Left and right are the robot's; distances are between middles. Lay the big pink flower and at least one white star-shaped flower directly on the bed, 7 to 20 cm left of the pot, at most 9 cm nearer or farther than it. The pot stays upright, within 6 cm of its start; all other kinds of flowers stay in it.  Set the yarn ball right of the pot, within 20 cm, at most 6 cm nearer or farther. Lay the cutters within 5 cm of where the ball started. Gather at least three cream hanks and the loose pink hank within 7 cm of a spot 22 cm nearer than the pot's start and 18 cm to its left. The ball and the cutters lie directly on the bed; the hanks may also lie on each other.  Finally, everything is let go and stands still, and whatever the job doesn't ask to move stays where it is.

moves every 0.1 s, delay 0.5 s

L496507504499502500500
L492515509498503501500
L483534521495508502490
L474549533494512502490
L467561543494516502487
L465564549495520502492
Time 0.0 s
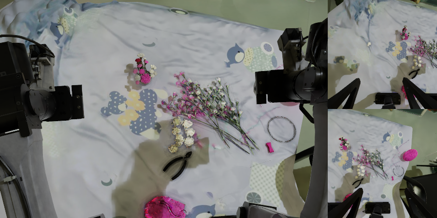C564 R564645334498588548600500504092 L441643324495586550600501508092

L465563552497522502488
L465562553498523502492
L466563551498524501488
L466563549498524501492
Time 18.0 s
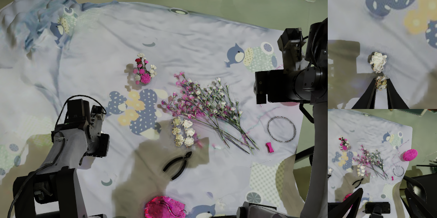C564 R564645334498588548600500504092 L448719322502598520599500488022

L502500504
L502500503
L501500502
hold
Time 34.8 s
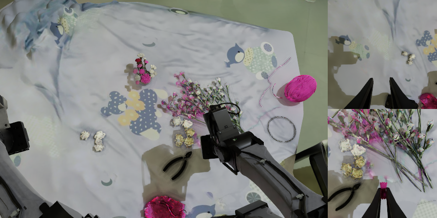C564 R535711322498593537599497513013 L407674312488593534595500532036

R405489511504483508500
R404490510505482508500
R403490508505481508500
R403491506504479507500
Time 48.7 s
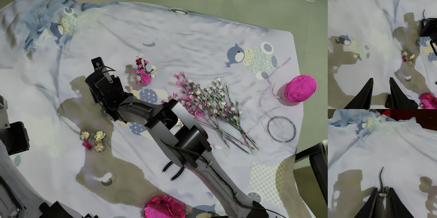C564 R445720387470554578593499537027 L407674312489593534595500532036

R502494496
R503487493
R504480489
R506473485
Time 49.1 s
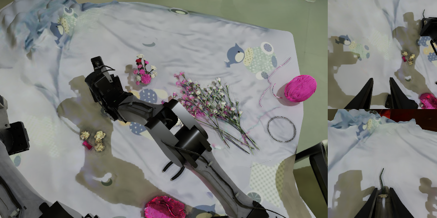C564 R445719387469554579593499537027 L407674312489593534595500532036

R510459486500499498500
R513446489501498496500
R532439485503492485505
R552441478504486473505
R570454470504479462509
R580465471504475456506
R580480473503474455509
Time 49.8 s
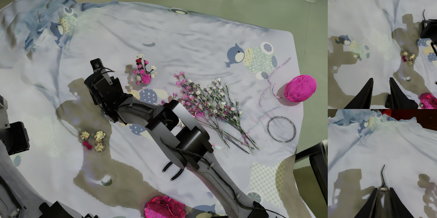C564 R446717384470556577593498538027 L407674312489593534595500532036

R573489473501472456506
R559497476499474462505
R550500480499475467500
R534505490498481477500
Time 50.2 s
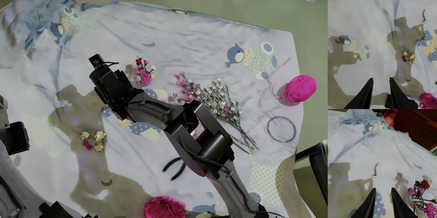C564 R458702377473559576583475549036 L407674312489593534595500532036

R522510498498486484500
R512509502498491492500
R507511502498494496500
R504510501498497498500
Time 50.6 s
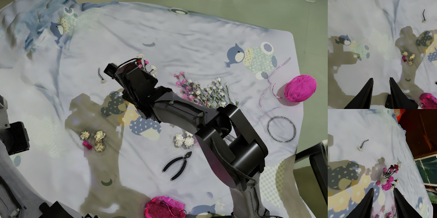C564 R479699372482565573553444563044 L407674312489593534595500532036

R504509500498498500500
R503505500
R503502500
R503502500
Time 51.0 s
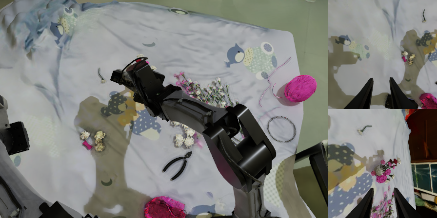C564 R485700373484568572535436568045 L407674312489593534595500532036

R503502500
R503502499
R503503498
R502503497
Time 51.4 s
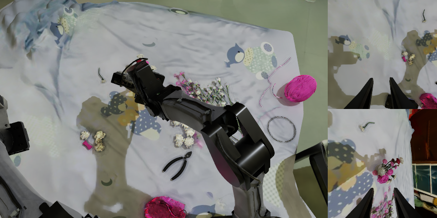C564 R486702373484569571532436570045 L407674312489593534595500532036

R501502497
hold
R501498499
R501498499
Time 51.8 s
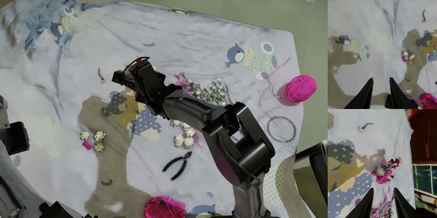C564 R486702374483569571533436570045 L407674312489593534595500532036

R501498500
R500496501
R500496501
R499499505498500502500
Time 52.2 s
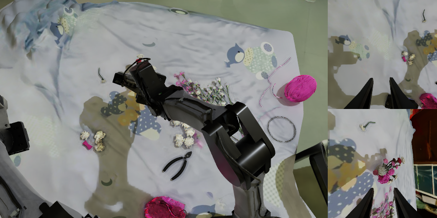C564 R486703373483569570533437571045 L407674312489593534595500532036

R498502509496500504500
R497505513495500505500
R495508515494500506500
R493515513494499504500
R493521509494500502500
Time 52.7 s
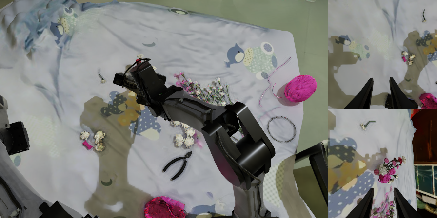C564 R486703373483570569533438571045 L407674312489593534595500532036

R493521507495500501500
R493517508496500501500
R494511508497501501500
R495508508
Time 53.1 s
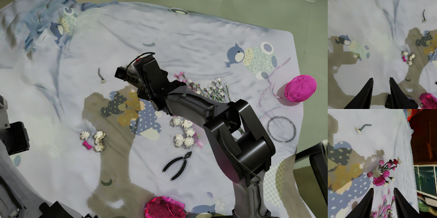C564 R486702377479569569535440571045 L407674312489593534595500532036

R496507507
R496508506
R496509505498501501495
R496508505498501501495
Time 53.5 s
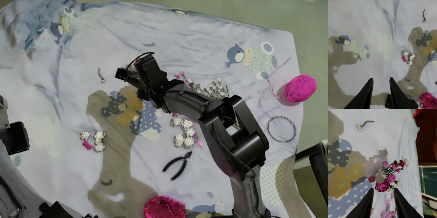C564 R486707378478572566535442574045 L407674312489593534595500532036

R497507504498501501494
R497507504498501501494
R497507504498501501494
R498506503498501501494
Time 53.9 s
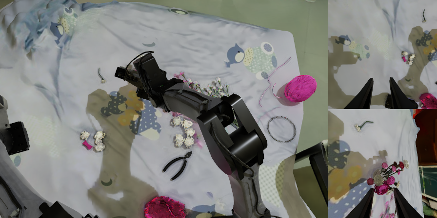C564 R485707379478572566535442574044 L407674312489593534595500532036

R499504501498501501494
R499501500499501500494
R500501500499501500494
R501502499499500499494
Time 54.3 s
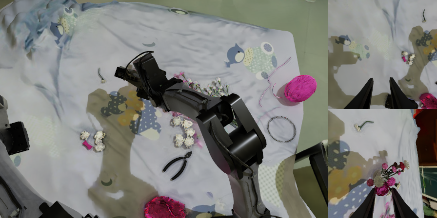C564 R485708380478572566535443574035 L407674312489593534595500532036

R501502498499500499494
R501502498499500499495
R501502498499500499495
R501502499499500499507
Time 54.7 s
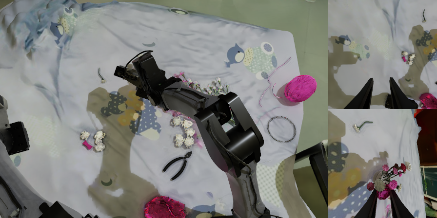C564 R484709381478572566536444574027 L407674312489593534595500532036

R501502499
R501502499
R501502499
R501493499
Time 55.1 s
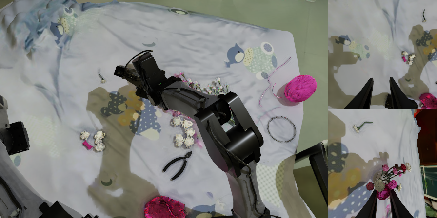C564 R484709381478572566536444574026 L407674312489593534595500532036

R500485499
R501472499
R500460499
R501447495
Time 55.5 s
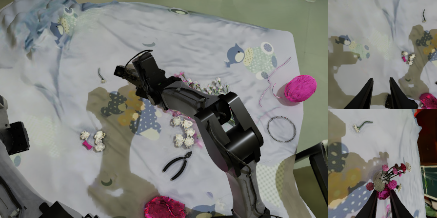C564 R484709381478572565536444574026 L407674312489593534595500532036

R503436490504500502500
R501430490505501504500
R497428494505501506500
R480447495505508516500
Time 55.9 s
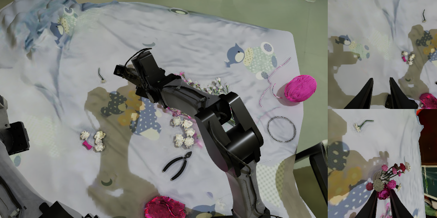C564 R484708380479575563535446576026 L407674312489593534595500532036

R465468491503514526500
R444495485500521539500
R428510486499526551500
R430527490498526552500
